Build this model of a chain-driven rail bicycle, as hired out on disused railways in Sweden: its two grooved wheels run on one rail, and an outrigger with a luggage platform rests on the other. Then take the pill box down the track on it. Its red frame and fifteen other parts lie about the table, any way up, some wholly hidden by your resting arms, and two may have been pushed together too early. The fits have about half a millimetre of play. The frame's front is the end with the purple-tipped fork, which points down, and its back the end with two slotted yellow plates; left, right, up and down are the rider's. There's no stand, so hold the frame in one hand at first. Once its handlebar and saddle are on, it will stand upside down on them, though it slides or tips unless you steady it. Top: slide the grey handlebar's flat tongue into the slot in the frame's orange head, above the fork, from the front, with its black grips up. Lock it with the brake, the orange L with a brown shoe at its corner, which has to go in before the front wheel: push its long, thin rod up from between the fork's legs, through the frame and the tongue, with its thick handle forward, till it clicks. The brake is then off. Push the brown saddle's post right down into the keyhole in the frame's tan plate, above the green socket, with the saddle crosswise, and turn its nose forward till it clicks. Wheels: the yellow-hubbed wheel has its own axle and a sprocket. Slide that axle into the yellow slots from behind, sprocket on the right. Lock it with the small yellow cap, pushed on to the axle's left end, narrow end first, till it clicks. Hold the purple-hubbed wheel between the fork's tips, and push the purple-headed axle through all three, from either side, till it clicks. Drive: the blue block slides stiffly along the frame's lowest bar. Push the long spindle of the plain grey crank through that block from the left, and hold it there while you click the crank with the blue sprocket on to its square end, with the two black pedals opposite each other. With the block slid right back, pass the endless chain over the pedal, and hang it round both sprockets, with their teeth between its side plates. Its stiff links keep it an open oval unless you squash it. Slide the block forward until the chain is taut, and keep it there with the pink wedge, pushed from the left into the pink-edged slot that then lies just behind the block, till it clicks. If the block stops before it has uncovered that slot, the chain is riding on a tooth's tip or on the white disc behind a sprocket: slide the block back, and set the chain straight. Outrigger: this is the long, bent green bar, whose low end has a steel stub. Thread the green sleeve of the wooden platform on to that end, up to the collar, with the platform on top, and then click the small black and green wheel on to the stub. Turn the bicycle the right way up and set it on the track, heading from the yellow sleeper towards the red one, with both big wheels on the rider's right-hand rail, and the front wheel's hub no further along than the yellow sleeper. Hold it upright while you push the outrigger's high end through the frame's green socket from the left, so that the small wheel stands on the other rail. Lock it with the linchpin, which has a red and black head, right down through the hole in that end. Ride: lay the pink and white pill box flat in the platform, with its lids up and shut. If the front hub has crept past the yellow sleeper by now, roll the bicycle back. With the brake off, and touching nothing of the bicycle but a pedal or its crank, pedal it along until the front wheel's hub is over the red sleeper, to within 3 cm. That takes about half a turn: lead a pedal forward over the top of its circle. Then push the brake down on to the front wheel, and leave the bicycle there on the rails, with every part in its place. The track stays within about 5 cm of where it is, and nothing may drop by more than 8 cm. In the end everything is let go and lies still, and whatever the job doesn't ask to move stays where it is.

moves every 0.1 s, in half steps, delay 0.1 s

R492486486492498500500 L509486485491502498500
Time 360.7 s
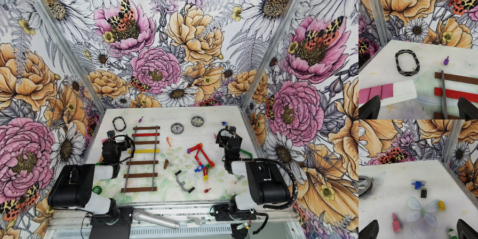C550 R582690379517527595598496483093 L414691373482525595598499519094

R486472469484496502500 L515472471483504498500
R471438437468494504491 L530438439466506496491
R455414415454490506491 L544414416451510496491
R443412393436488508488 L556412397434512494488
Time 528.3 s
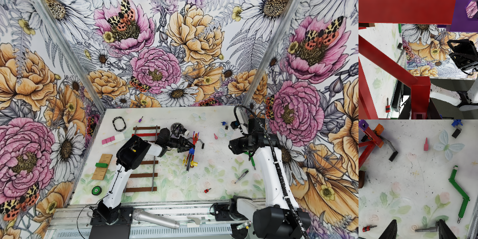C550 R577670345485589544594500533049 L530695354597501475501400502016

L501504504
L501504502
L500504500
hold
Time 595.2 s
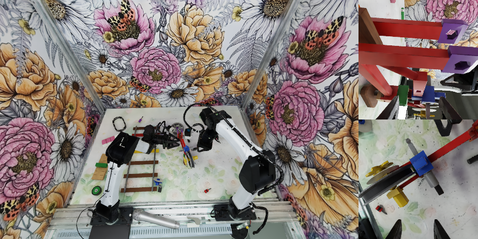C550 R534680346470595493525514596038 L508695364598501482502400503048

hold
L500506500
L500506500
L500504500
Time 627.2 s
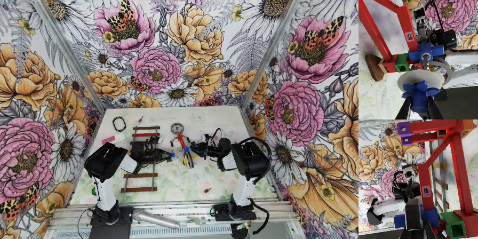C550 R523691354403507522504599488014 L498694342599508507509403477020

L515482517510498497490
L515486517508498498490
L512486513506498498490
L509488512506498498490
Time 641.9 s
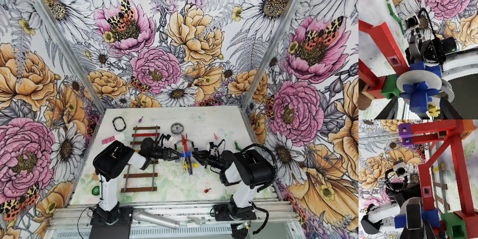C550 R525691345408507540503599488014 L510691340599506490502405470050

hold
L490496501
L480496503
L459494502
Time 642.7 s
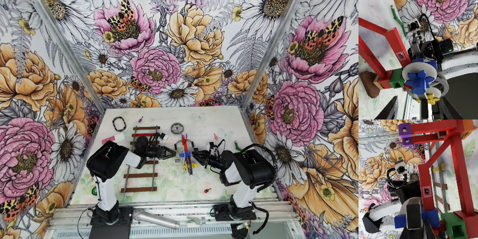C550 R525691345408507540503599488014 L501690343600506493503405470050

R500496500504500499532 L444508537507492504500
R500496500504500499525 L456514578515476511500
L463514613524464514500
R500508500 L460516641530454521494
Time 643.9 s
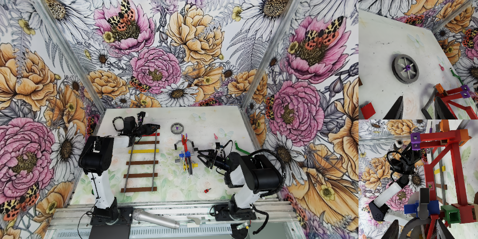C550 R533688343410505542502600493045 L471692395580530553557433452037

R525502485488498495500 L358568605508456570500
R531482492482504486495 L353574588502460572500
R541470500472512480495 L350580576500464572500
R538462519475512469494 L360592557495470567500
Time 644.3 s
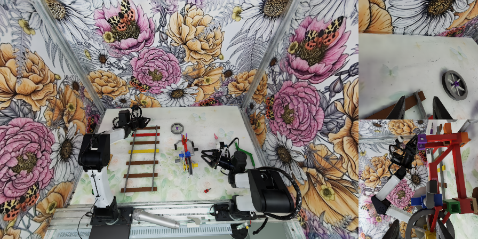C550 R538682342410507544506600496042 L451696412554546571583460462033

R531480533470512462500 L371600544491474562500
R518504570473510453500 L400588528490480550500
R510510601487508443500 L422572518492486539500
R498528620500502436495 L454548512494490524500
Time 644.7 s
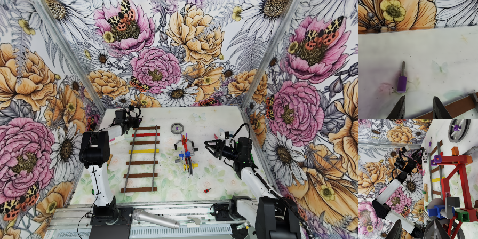C550 R541671352415520548521598498038 L434706418531559574595485472033

R490548620506496434495 L472530511498494515500
R483560618511490431495 L482522509498494507500
R482554620519486429500 L486522508499496504500
R474556616525480427500 L487522507
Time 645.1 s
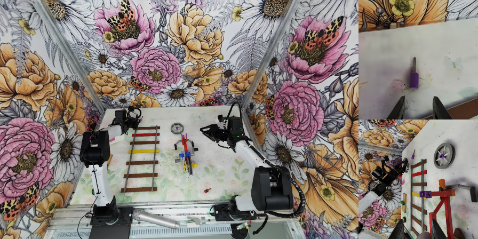C550 R538673373423542547550586505032 L431708419526562574596492474033

R471564613525478427500 L487522507
R467578604522474426495 L489518507
R465586596520472427495 L491510506
R464594584518468427500 L496498507
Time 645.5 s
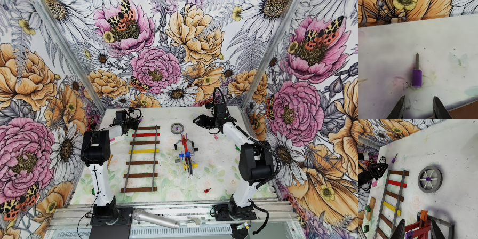C550 R529679394434559546574563526029 L429712419524564573596492475033

R463598574518466425500 L500492506
R464604559516464428500 L502492506
R465606548512462429500 L501496502
R472604536510464433500
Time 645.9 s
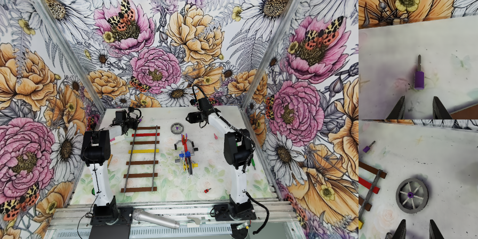C550 R519691408448573544583531547027 L429711420524563574597493475033

R476600529509466438500
R491584513503474450500
R501568504500480459500
R512546497497490472500
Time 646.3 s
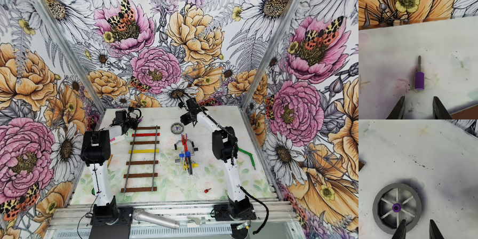C550 R512703414461582542577505563027 L429711420524562575597493475033

R517532495495496483500
R517526494493500489500
R513524493492500494500
R511522493492502494500
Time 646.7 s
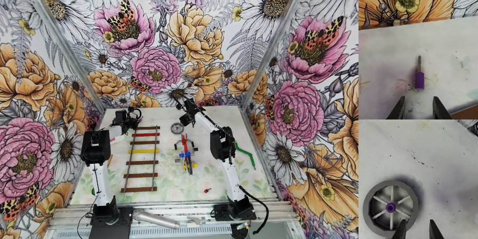C550 R513705414465584542575498566027 L429711420524562575597493475033

R511522493493502496500
R509522494493502496500
R507518494493502498500
R505512497
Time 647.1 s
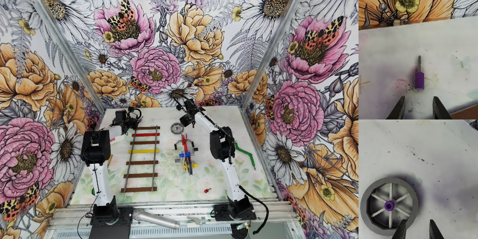C550 R513707413467586540575498566027 L429711420524562575597493475033

R504502499
R502496501
R501494504
R499494502
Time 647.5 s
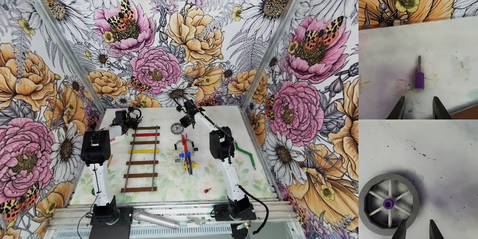C550 R514709413468587538575499566027 L429711420524562575597493475033

R499494502
R501496502
R501496502
R498496501
R498496501
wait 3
R495506503 L504510509
R491514506501500504500 L509518518498500499500
R488528509 L512528530
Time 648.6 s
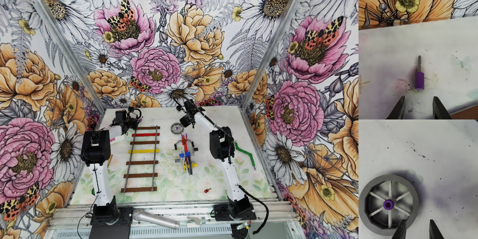C550 R513708413468586539575498566027 L429711420524562574597493475033

R487538512 L513530536
R486546510497500505500 L512528532
R487538507 L512520522498502501500
R486528508 L513514517
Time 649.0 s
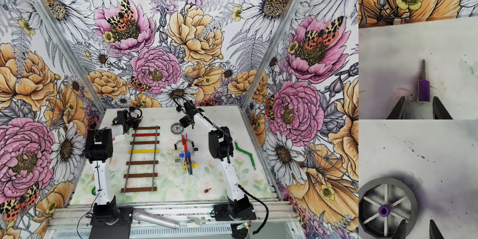C550 R513712414468586539575499566027 L429716425524563574597492476033

R482518511 L514510515
R481518513502498506500 L516512514
R480522511 L518514512
R483522505 L514514507
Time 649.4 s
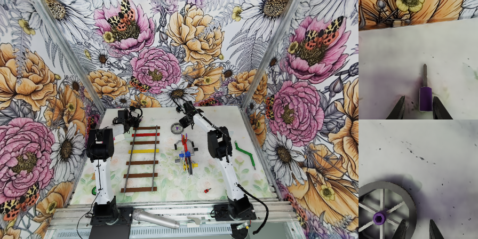C550 R512714416467586539576499565027 L429717427524562575597492476033

R484522502 L512512505
R482522503 L511508503
R482518503 L509506504
R484516500 L511506503
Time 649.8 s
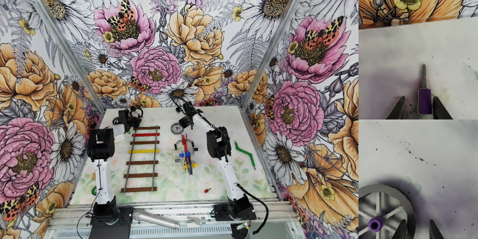C550 R512716417467586539576499565027 L430717427524562574597492476033

R485514498 L511506503
R483510498501496504493 L509506502498500501493
R485512498501496504493 L504504501498500501493
R485512498
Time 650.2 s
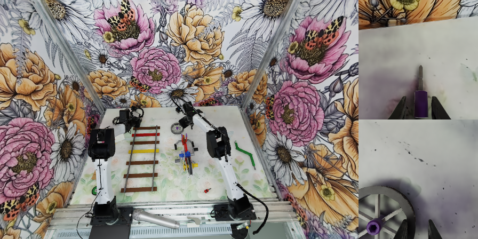C550 R512716417467586539576499565023 L431718428525563574596492475029

R486514495 L496502501
R492516494
R498516492
R502512493496500499479 L498500501500500500474
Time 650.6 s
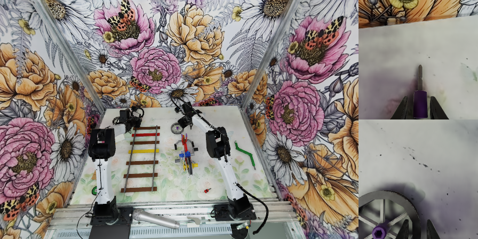C550 R510717418465585540575500566021 L431718428524563574596492475027

R503506495498500499479 L498500501500500500474
R503504497498500499491 L498500501500500500486
R503502497498500499491 L498500501500500500486
R503502497498500499491 L498500501500500500486
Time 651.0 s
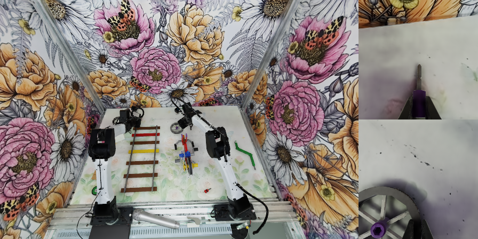C550 R509718417465585539575500566010 L431718428524563574597492475015

R503502497
R503502497
R503502497
hold
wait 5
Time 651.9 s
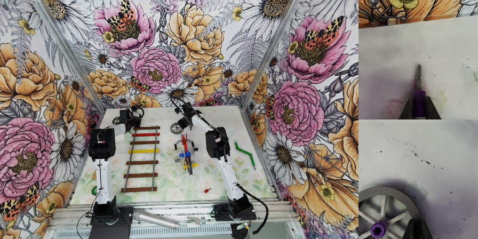C550 R510718417465585538575501566010 L431718428524563574597492475015

R502492501 L502490499
R502480501 L500480500
R506458498499504502491 L507460496498502501490
R508438498497506505491 L513442493498506501490
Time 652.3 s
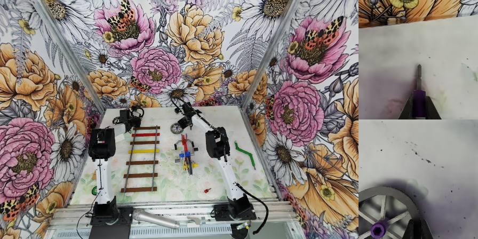C550 R510718416466586537575501566010 L431718428524564573597492475015

R515424494489518513491 L544432478493520498490
R520414489481530523491 L575422462488536495490
R531414477471544532491 L614412439485554491490
R542412471464552536491 L639404424484566488490
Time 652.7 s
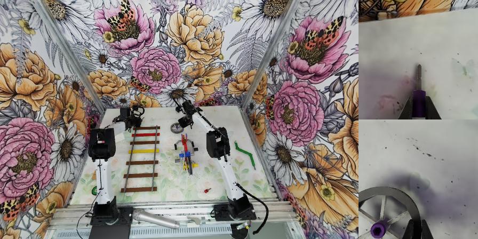C550 R511715413465589530579510560010 L435717425530569566594488469015

R543394466461558539491 L647398406483572484490
R537380461461560541491 L642396395482572480490
R532378455457562542491 L632400381481570476490
R528380449453562541491 L624404373480568472490
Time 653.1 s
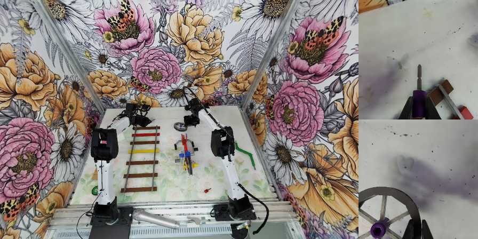C550 R519709408460589520589533530010 L456708414553572545579477443015

R525388444447562543491 L620416365481568468490
R522392441444562546491 L615426363482566463490
R514384443444562548491 L612428357481564457490
R507378440443562550491 L608426358482560453490
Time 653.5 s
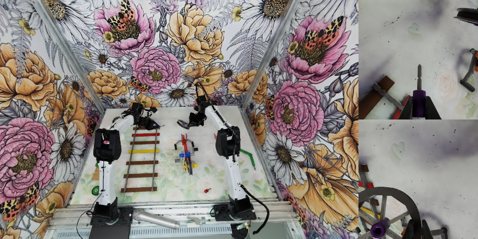C550 R524700401450586509586551489010 L473703398571568517555461426015

R503376439441560551491 L599422363481554451490
R500380438439556551491 L590420369483550449490
R496388437436554548491 L567426392485538456490
R493394432431552545491 L548434413486528462490
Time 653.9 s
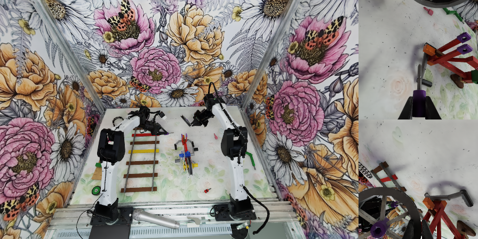C550 R526689394435576502565556449010 L488697382584554492527447420015

R480406423429548535491 L526446440489518474490
R470414415425544528491 L512456458491510480490
R465424414429540521491 L506462467494506485490
R466432418432536516491 L506464474495506487490
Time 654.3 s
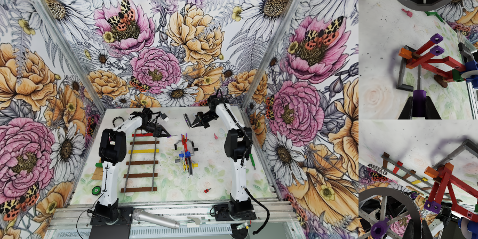C550 R525683385425566493541538417010 L492694376587546484516442420015

R465438420439530512491 L506466474495504489490
R464440427445526510491 L506466474495504489490
R473444435451522509491 L505468480497504490490
R476444440455520510491 L504472484498502492490
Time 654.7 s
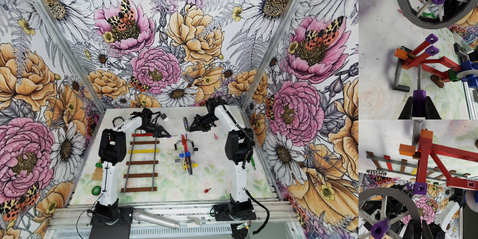C550 R521680375422561485527510404010 L492693374588544482514440421015

R479446443461518508491 L504478491
R481448443462516506491 L502488493
R483448451470512506491
R486450456477510506491 L500506500
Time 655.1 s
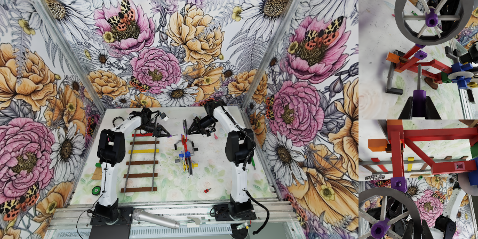C550 R519678370421558480518490402010 L492689373590541482511440421015

R489456464486506508491 L499508502
R491458467492504508491 L499506502
R491458473496502507491 L499506502
R492460475498500507491 L499506502
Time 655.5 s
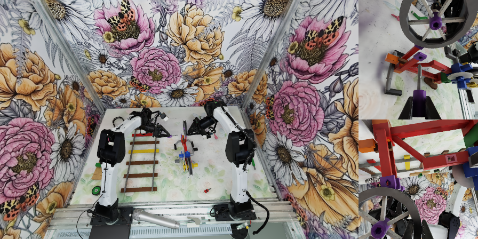C550 R518677368420556479514483402010 L493689373590541481511440421015

R492460475500500506491 L499506502
R492460477500500506491 L499506502
R493464479502500506491 L499506502
R496476486 L499506502
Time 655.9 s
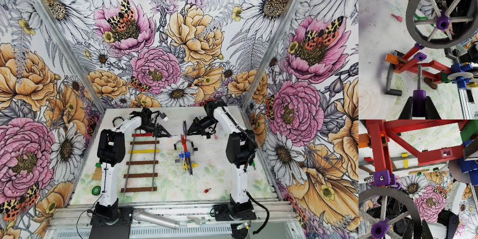C550 R518674366419555479514483403010 L493689373590541481511440421015

R498492494 L499506502
R500506500 L499506502
R501508504 L501506502
R501508504 L499504502
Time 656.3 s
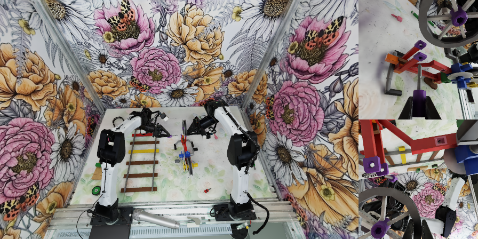C550 R517671365418553479514483402010 L493689373590541481511440421015

R501506504 L499504502
R501506504 L499504502
R501506504 L501504502
R501506504 L501504502
R501506504 L501504502
R501506504 L501504502
R501506504 L499504502
R501506502 L501504502
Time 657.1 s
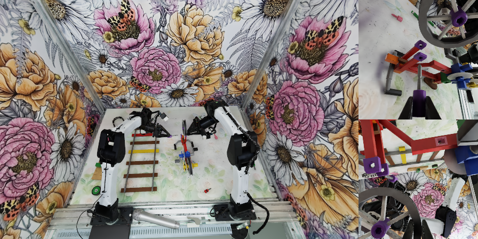C550 R517671365418553479514484402010 L493689373590541481511439421015

R501506502 L501504502
R502506501 L500504500
R501504502
R501504502
R502504501
R499502498497498497491
R497502495494496493491
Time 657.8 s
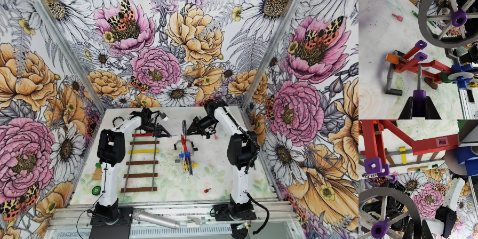C550 R517672365418553479514484402010 L492689373589541482512440421015

R496498493496494491491
R494494493497492490491
R496496491500494492491
R499502490500494494491
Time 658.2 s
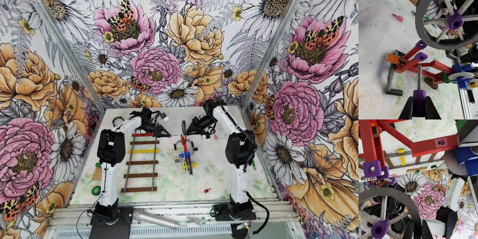C550 R516672365419554476515480403010 L492689373589541482511440421015

R502516491500496494491
R502526491501496496491
R502536493
R501538496503496497491
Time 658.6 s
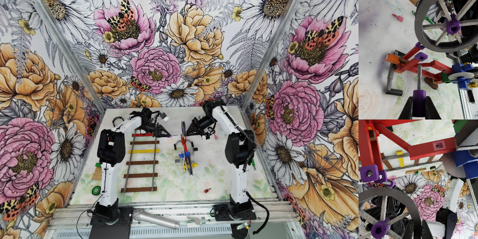C550 R516674364420555475516478404010 L492689373589541482512440421015

R500536500505496497491
R501534502508496498491
R501524502508498498491
R501522502508498498491
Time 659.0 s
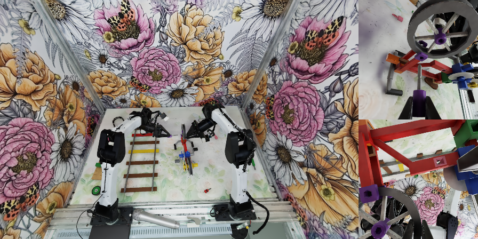C550 R517680364420555474516478404010 L492689373589541482512440421015

R501520502505498497491
R501516502505498497491
R502516499505498497491
R502520499
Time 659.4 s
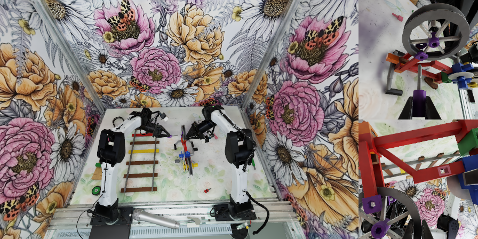C550 R517683364420555475516479404010 L492690373589541482512439421015

R502520499
R502512499
R502510499
R502506499
